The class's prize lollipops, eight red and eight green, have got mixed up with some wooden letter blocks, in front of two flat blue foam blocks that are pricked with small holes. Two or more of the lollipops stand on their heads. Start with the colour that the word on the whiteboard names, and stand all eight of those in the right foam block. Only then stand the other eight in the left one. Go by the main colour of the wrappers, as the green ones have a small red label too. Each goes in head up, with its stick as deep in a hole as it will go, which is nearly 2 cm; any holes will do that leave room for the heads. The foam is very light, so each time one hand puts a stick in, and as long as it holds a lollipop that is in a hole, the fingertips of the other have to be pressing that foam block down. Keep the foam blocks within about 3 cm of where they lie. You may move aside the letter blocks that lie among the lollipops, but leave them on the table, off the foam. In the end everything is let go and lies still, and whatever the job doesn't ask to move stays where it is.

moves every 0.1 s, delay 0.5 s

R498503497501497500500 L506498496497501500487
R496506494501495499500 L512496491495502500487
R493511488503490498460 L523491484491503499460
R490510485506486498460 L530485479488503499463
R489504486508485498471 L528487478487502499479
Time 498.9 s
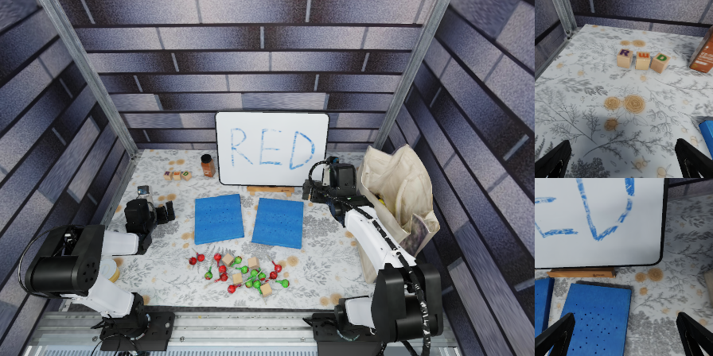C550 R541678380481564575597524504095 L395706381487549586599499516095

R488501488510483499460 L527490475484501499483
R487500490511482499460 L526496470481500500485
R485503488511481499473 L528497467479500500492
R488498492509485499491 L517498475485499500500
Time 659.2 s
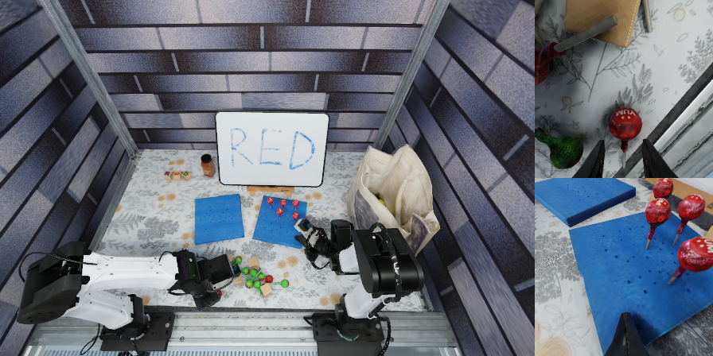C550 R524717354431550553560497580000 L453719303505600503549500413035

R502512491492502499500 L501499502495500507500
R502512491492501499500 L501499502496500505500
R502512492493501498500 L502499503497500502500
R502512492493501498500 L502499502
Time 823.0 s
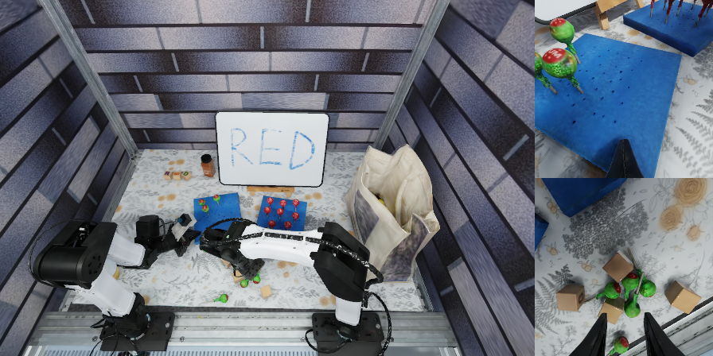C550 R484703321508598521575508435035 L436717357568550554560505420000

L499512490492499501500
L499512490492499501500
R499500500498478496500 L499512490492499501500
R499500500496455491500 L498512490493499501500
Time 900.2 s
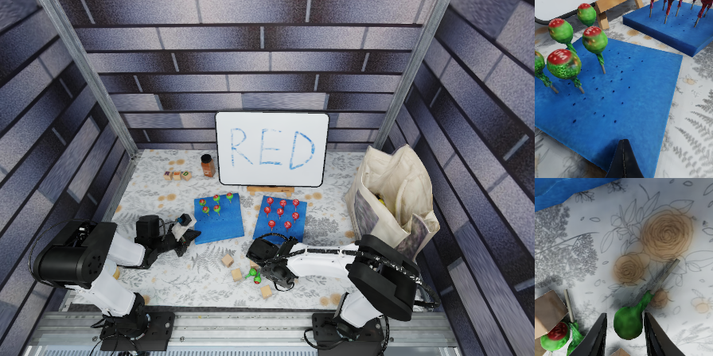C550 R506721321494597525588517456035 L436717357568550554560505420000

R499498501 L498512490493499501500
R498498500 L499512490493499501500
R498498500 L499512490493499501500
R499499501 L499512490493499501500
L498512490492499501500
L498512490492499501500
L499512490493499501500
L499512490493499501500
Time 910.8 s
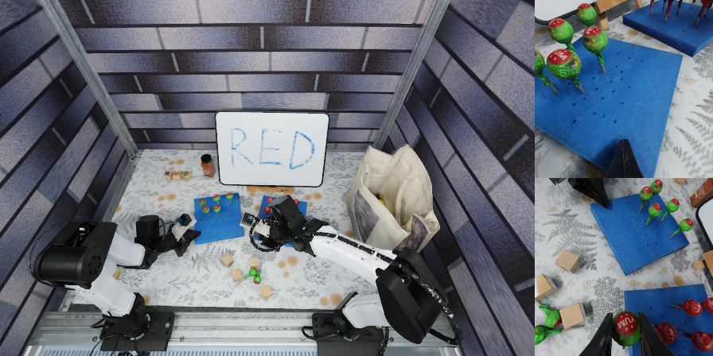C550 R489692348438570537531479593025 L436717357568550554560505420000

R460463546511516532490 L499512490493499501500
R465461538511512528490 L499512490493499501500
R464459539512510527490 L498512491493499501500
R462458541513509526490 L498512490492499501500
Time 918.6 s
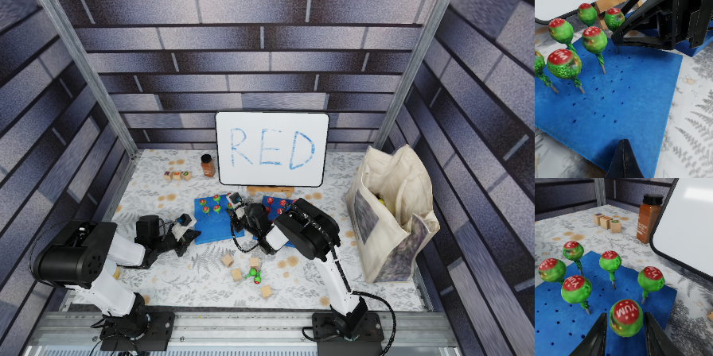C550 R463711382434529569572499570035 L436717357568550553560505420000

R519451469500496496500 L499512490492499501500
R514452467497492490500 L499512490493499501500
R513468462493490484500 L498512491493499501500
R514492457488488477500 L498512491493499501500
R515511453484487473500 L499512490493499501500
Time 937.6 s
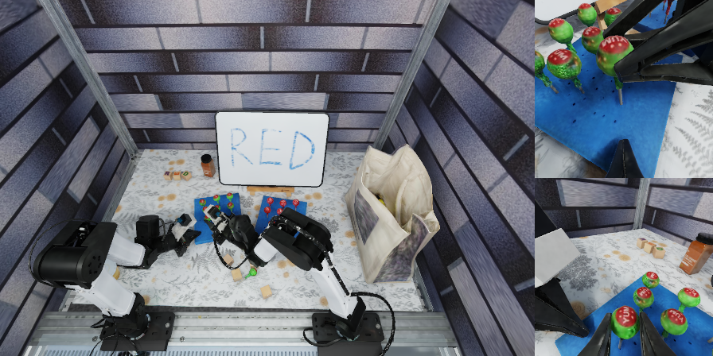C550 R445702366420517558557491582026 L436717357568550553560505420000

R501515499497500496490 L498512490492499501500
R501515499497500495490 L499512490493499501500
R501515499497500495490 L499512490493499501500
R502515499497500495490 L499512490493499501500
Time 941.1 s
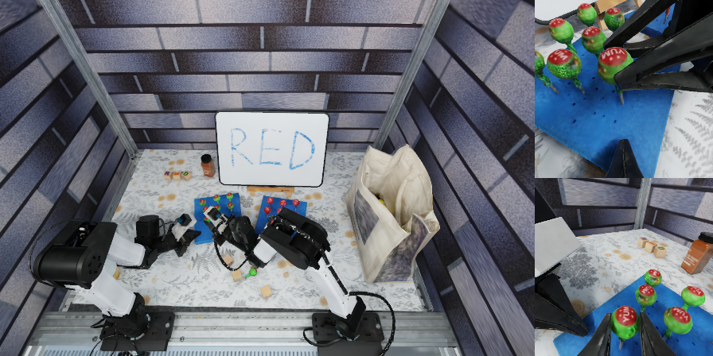C550 R445705366420518557557490582027 L436717357568550553559505420000

R500497500503500505490 L498512491493499501500
R500499500503501505490 L498512491493499501500
R500500501502501505490 L499512491493499501500
R500499501501501504490 L499512491493499501500
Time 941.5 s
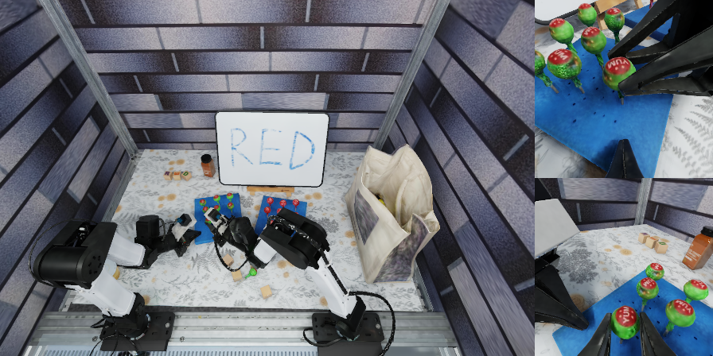C550 R445706366420519557556490582026 L436717357568550553559505420000

L499512491493499501500
L498512491493499501500
L498512491493499501500
L499512491493499501500
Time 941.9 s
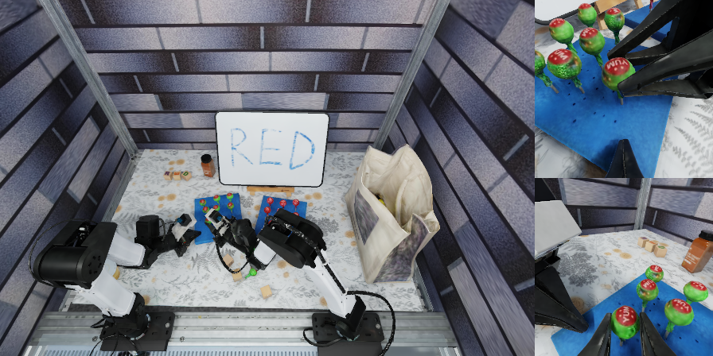C550 R445706366419514558557490582026 L436717357568550553559505420000

L499512491493499501500
L499512491493499501500
L498512491493499501500
L498512491493499501500
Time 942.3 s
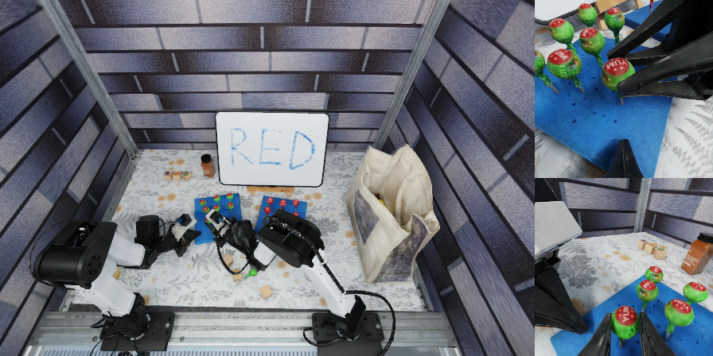C550 R445706366419512558557490582026 L436717357568550553559505420000

L499512491493499501500
L499512491493499501500
L499512491493499501500
L498512491493499501500
R500499500500500500514 L498512491493499501500
R501500500501500500510 L499512491493499501500
R500499500501500500508 L499512491493499501500
R498481501504499505500 L499512491493499501500
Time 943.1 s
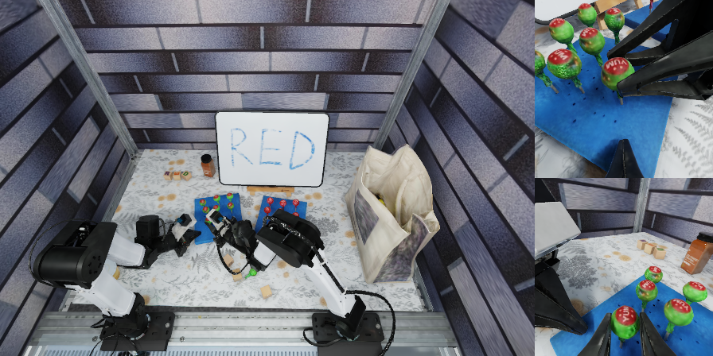C550 R445706366419512558557491581026 L436717357568550553559505420000

R495469502507499508500 L498512491493499501500
R495469502507499508500 L498512491493499501500
R499468498506499508500 L499512491493499501500
R504467496506499508500 L499512491493499501500
R512462489504500507500 L499512491493499501500
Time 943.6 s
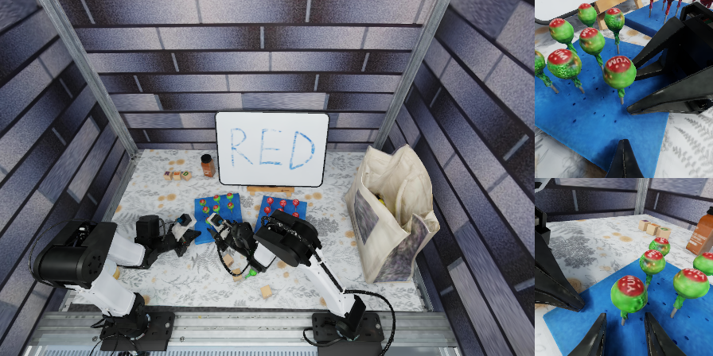C550 R446715366421521558557492581036 L436717357568550553559505420000

R518457485503501507500 L498512491493499501500
R520456483499505507500 L498512491493499501500
R519459483494509507500 L498512491493499501500
R515472482488513505500 L499512491493499501500
R515483482483515503500 L499512490493499501500
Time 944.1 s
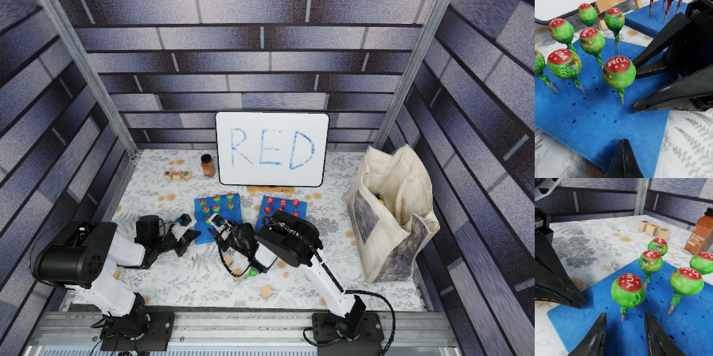C550 R448714364421521558557492581036 L436717357568550553559505420000

R517493484479517501500 L499512491493499501500
R520499485477519500500 L498512491493499501500
R522503485477520499500 L498512491493499501500
R523506483476520498500 L499512491493499501500
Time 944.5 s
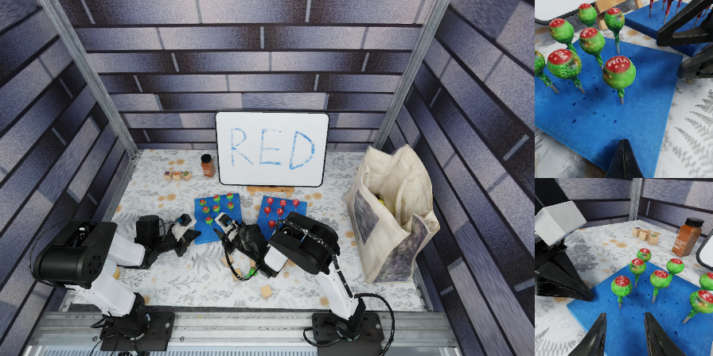C550 R455704359424521561562495579036 L436717357568550553559505420000

R523507483476520498500 L499512491493499501500
R522504484477520498500 L499512491493499501500
R520500484478520499500 L498512491493499501500
R519499484478520500500 L498512491493499501500
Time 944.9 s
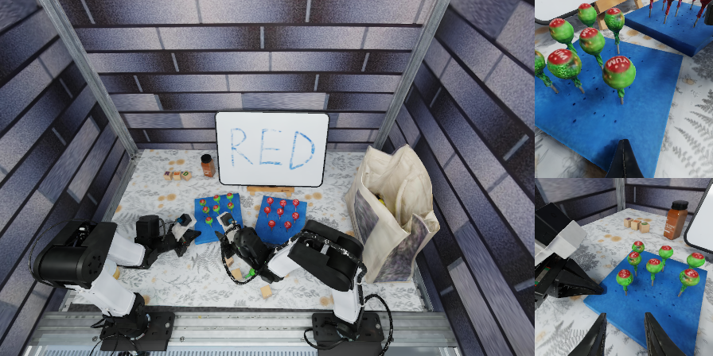C550 R459700352433532567572509569036 L436717357568550553559505420000

R520500483478520500500 L498512491493499501500
R521501482478520500500 L499512491493499501500
R521501481478520499500 L499512491493499501500
R521500480478520499500 L499512490493499501500
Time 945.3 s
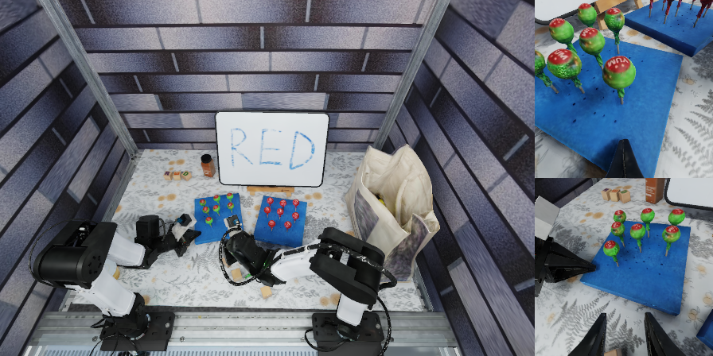C550 R466703346446551567583520551036 L436717357568550553559505420000

R521500479478520499500 L498512491493499501500
R521501477478520500500 L498512491493499501500
R520502476477519500500 L498512491493499501500
R518502475477518500500 L499512491493499501500
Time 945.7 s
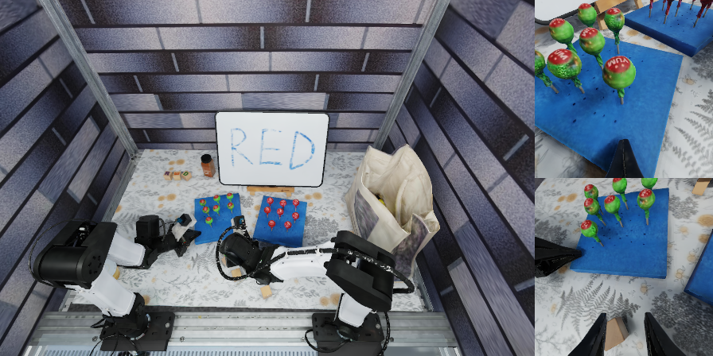C550 R471704340459566563591527530036 L436717357568550553559505420000

R517501475478518500500 L499512491493499501500
R515502477479517500500 L499512491493499501500
R513502482483514500500 L498512491493499501500
R511501485485512500500 L498512491493499501500
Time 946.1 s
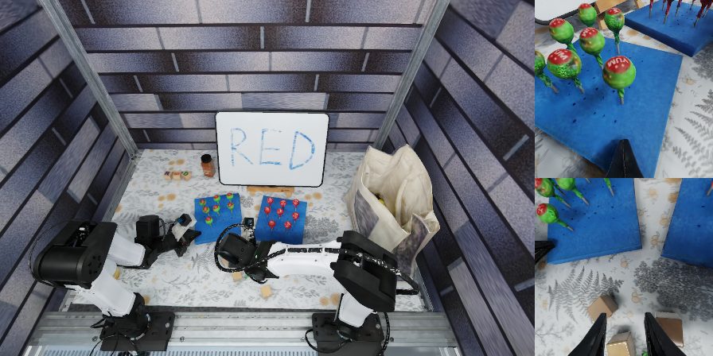C550 R478706335473580554596528506036 L436717357568550553559505420000

R508501488488510500500 L499512491493499501500
R507500491489509501500 L499512491493499501500
R505499492490508501500 L499512491493499501500
R504499494492507501500 L498512491493499501500
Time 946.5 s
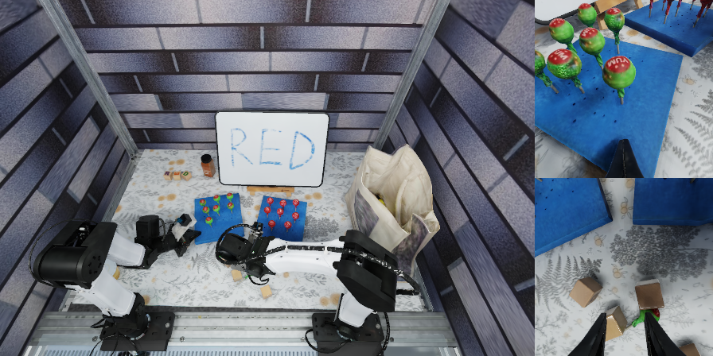C550 R483707327482590540595526485036 L436717357568550553559505420000

R503498494493507501500 L498512491493499501500
R502498494493507501500 L499512491493499501500
R501498496494505500500 L499512491493499501500
R500497498496504501500 L499512491493499501500
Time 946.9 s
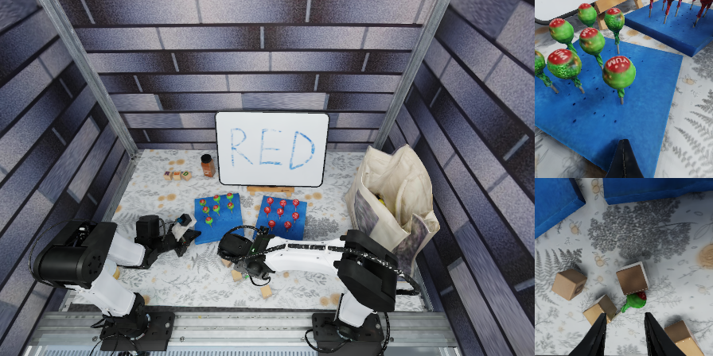C550 R486709323486594531594523474036 L436717357568550553559505420000

R498496500498502501500 L498512491493499501500
R499497501 L498512491493499501500
R499496501 L498512491493499501500
R499496501 L499512491493499501500
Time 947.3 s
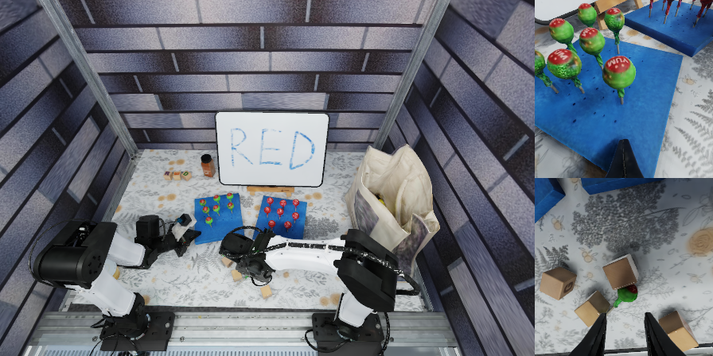C550 R488710321488596525592520467036 L436717357568550553559505420000

R498496501 L499512491493499501500
R498497501 L499512491493499501500
L498512491493499501500
L498512491493499501500
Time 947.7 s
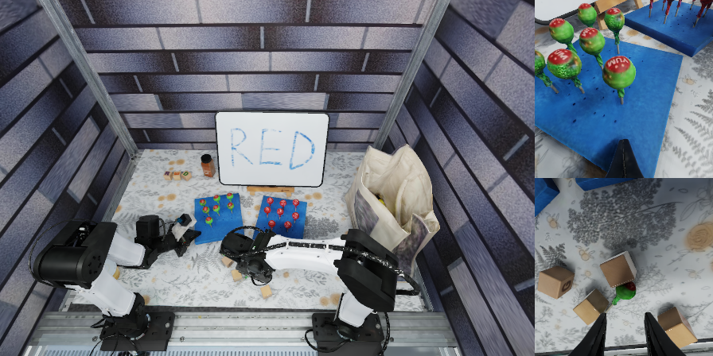C550 R488710320488596523592520465036 L436717357568550553559505420000

L498512491493499501500
L499512491493499501500
L499512491493499501500
L499512491493499501500
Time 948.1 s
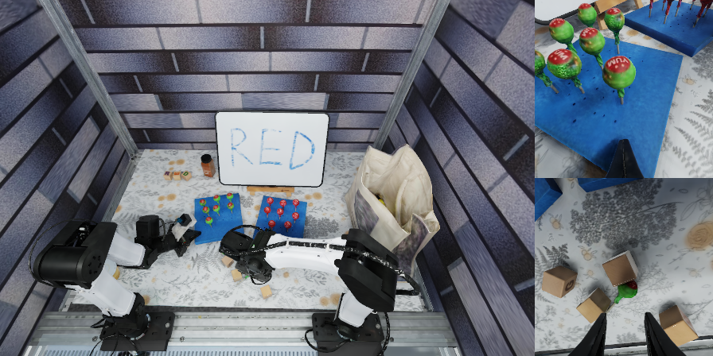C550 R487709321487597523591520464036 L436717357568550553559505420000

R499510503500501499500 L498512491493499501500
R498518504 L498512491493499501500
R498520504 L499512491493499501500
R498520504 L499512491493499501500
R500520502 L499512491493499501500
R501520502 L498512491493499501500
R502519501 L498512491493499501500
R502517500 L498512491493499501500
R503516500 L499512491493499501500
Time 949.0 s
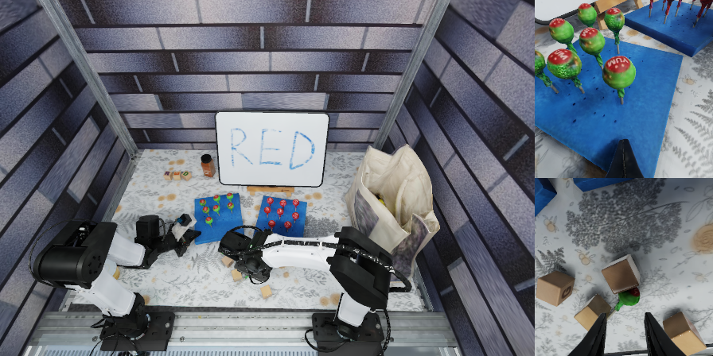C550 R486712322488597523591520463036 L436717357568550553559505420000

R503516500 L499512491493499501500
R504516500 L499512491493499501500
R504514499 L498512491493499501500
R504513499 L498512491492499501500
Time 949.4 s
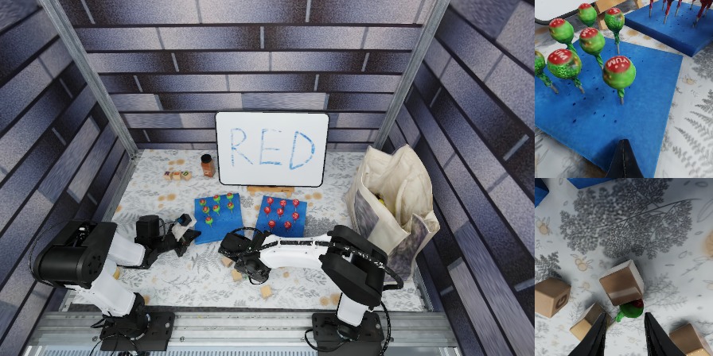C550 R486716323488597523591520463036 L436717357568550553559505420000

R504512498 L499512491493499501500
R505510498 L499512491493499501500
R505508498 L499512491493499501500
R505508497 L498512491493499501500
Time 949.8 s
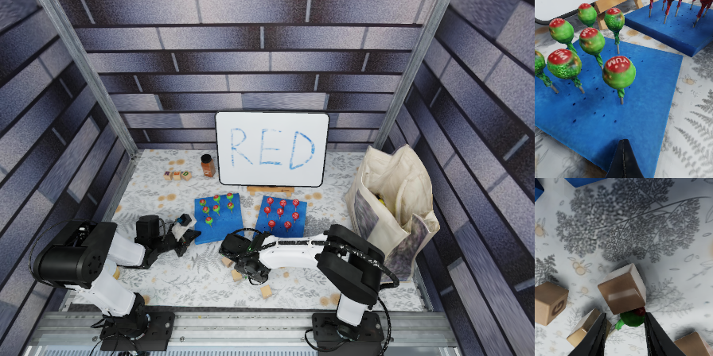C550 R485718323487596523590521462036 L436717357568550553559505420000

R504507498 L498512491493499501500
R502504499500499499464 L498512491493499501500
R501502499500499499464 L499512491493499501500
R501501499500500499475 L499512490493499501500
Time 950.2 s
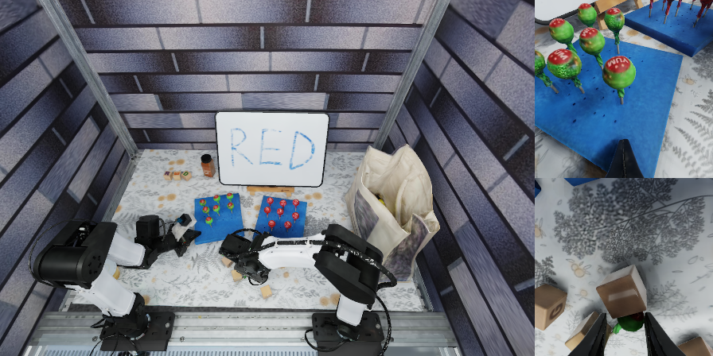C550 R485719323487596523590521462036 L436717357568550553559505420000

R501501499500500499475 L499512491493499501500
R501501499500500499475 L498512491493499501500
L498512491493499501500
L498512491493499501500
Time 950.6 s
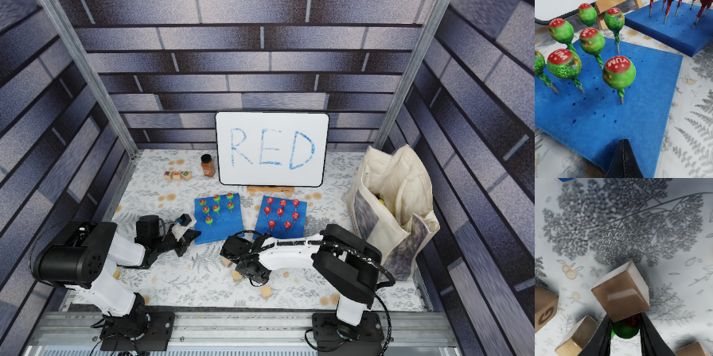C550 R486721323488597523591520463026 L436717357568550553559505420000

L499512491493499501500
L499512491493499501500
L499512491493499501500
L498512491493499501500
L498512491493499501500
L498512491493499501500
L499512491493499501500
L499512491493499501500
L499512491493499501500
L498512491493499501500
L498512491493499501500
R500495501 L499512491493499501500
R500490500 L499512491493499501500
R499475502501499500490 L499512491493499501500
R497461504503498500490 L498512491493499501500
R491452514509494501490 L498512491493499501500
R487448522514489502490 L499512491493499501500
R487453527519485501490 L499512491493499501500
R487458529521483500490 L499512491493499501500
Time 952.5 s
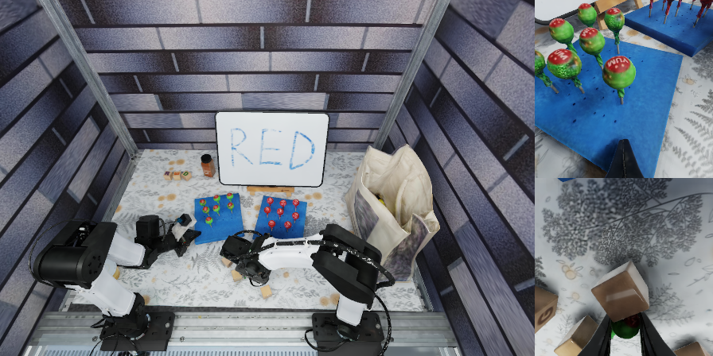C550 R487720323490597523591519463026 L436717357568550553559505420000

R486461531523482499490 L498512491493499501500
R483459533524481500490 L498512491493499501500
R478457535526480502490 L499512491493499501500
R476455535527480503490 L499512491493499501500
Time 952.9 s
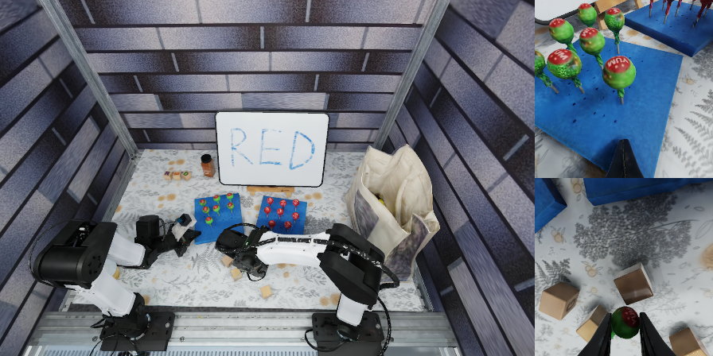C550 R485712327491596528593518468026 L436717357568550553559505420000

R476454535527480504490 L499512491493499501500
R478455535527480504490 L498512491493499501500
R480458533527481503490 L498512491493499501500
R482460533527481503490 L498512491493499501500
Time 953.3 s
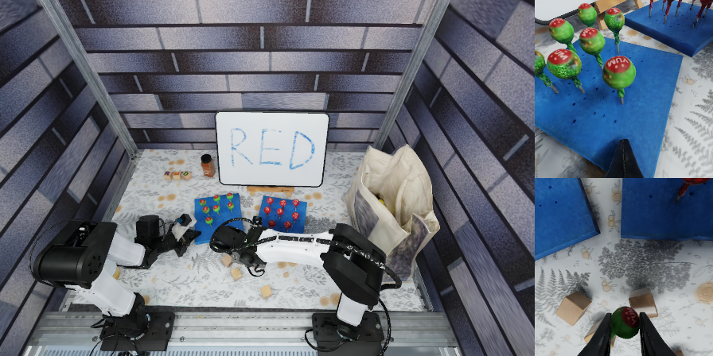C550 R484707334492591542598514487026 L436717357568550553559505420000

R481460533527481503490 L499512491493499501500
R480458532528481504490 L499512491493499501500
R479456531528481505490 L499512491493499501500
R478455530529481506490 L498512491493499501500
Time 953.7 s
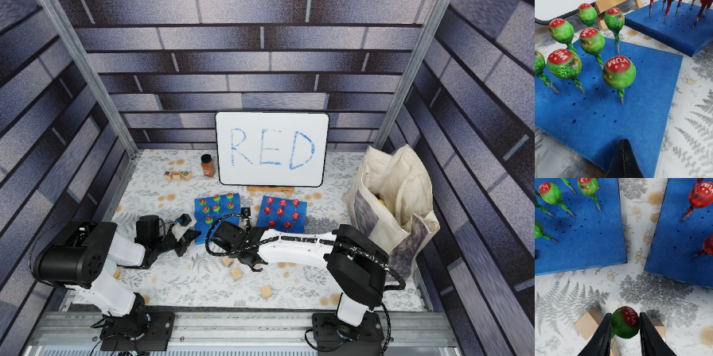C550 R479701342484581557599512510026 L436717357568550553559505420000

R478454529529481506490 L498512491493499501500
R478452527529480507490 L498512491493499501500
R477453525529479507490 L499512491493499501500
R477455523528478507490 L499512491493499501500
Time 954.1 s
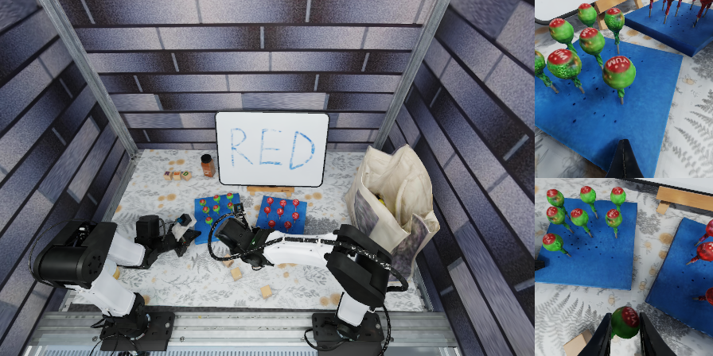C550 R477699350477570567595503530026 L436717357568550553559505420000

R476457520528478507490 L499512491493499501500
R476460518529477506490 L498512491493499501500
R477463515529477506490 L498512491493499501500
R478463513529477506490 L499512491493499501500
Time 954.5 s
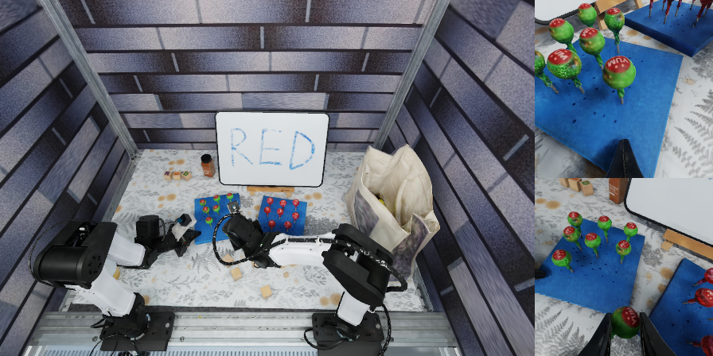C550 R475697357467557575588491546026 L436717357568550553559505420000

R478461511530476506490 L499512491493499501500
R479460509530476506490 L499512491493499501500
R481464505529477507490 L498512491493499501500
R483467502527478507490 L498512491493499501500
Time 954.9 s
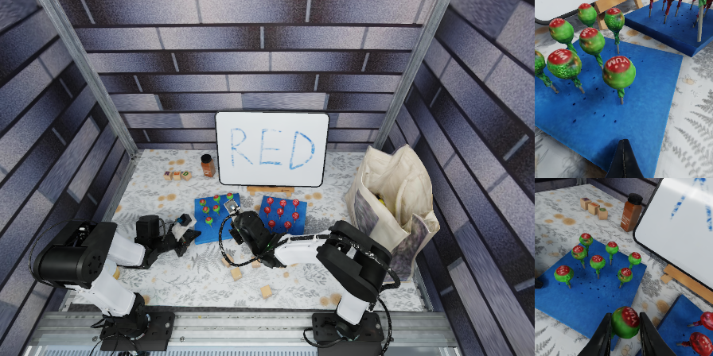C550 R473694364454543578578479558026 L436717357568550553559505420000

R484475499523482507490 L499512491493499501500
R486480498519486508490 L499512491493499501500
R488477496515490509490 L499512491493499501500
R490478496512493509490 L498512491493499501500
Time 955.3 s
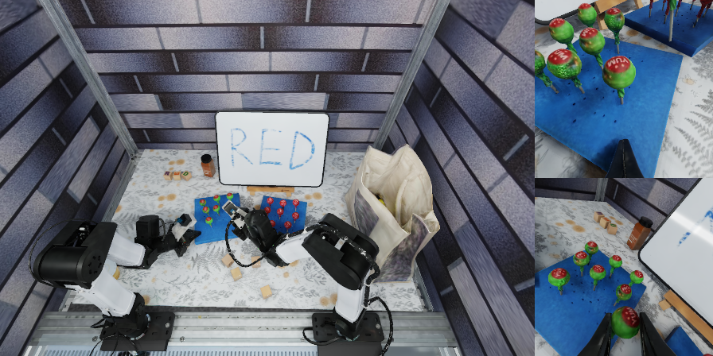C550 R470695369442531575566464566026 L436717357568550553559505420000

R492476498511495510490 L498512491493499501500
R492479499510495509490 L498512491493499501500
R493481498508495508490 L499512491493499501500
R493480498508495508490 L499512491493499501500
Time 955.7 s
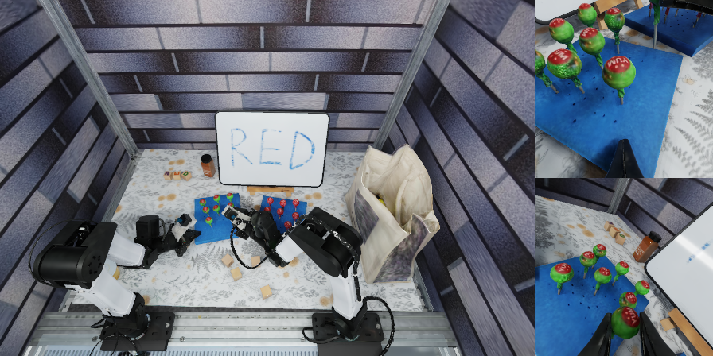C550 R468698370432523570556455569026 L436717357568550553559505420000

R494480498508496508490 L499512491493499501500
R494483499507496508490 L498512491493499501500
R495484498506496507490 L498512491493499501500
R495486498505496506490 L499512491493499501500
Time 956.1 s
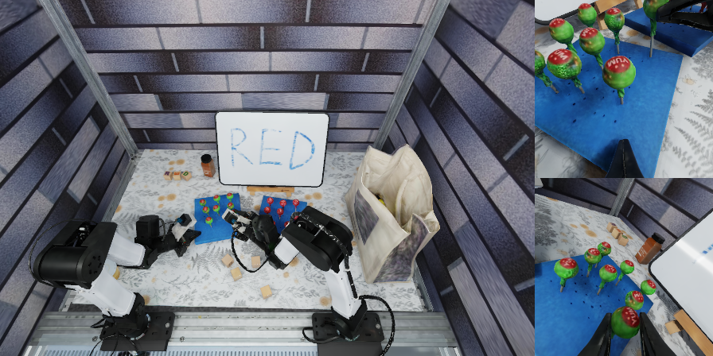C550 R467701370431520569556454569026 L436717357568550553559505420000

R496487498505496505490 L499512491493499501500
R496487498504496505490 L499512491493499501500
R496487498504496504490 L498512491493499501500
R496487497504496504490 L498512491493499501500
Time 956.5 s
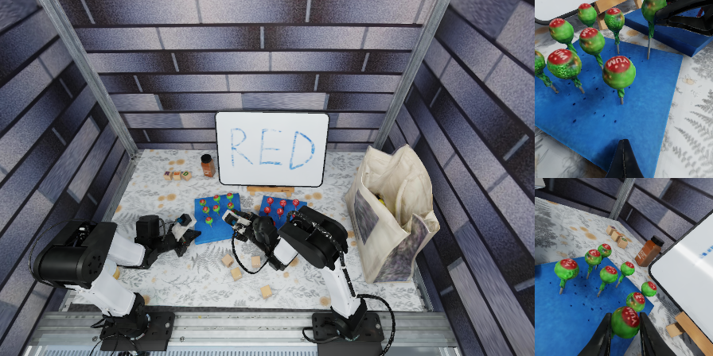C550 R467701370430517570557453568026 L436717357568550553559505420000

R496487497504496504490 L498512491493499501500
R496487497503496504490 L499512491493499501500
R496488498503497503490 L499512491493499501500
R497488498503498503490 L499512491493499501500
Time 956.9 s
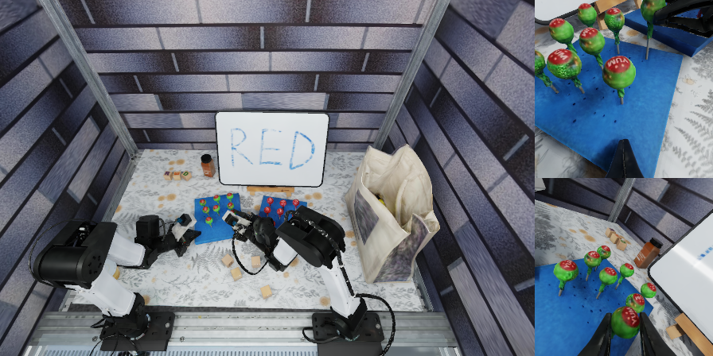C550 R466701370430515570557453567026 L436717357568550553559505420000

R498488500503499503490 L498512491493499501500
R499489500503499503490 L498512491493499501500
R500491501502500502490 L498512491493499501500
R500493501 L499512491493499501500
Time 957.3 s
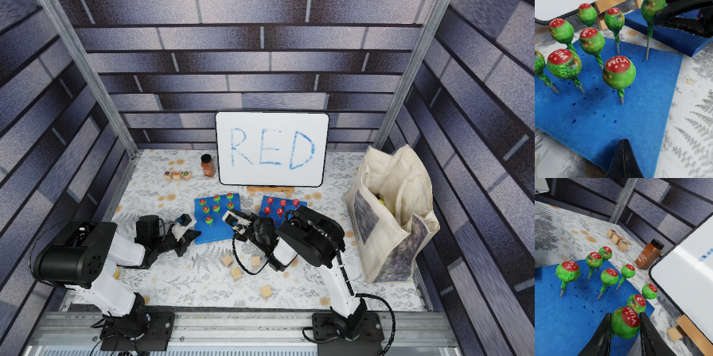C550 R466701370429514569556453568026 L436717357568550553559505420000

R501495501 L499512491493499501500
R501496501 L499512491493499501500
R501496501 L498512491493499501500
R501496501 L498512491493499501500
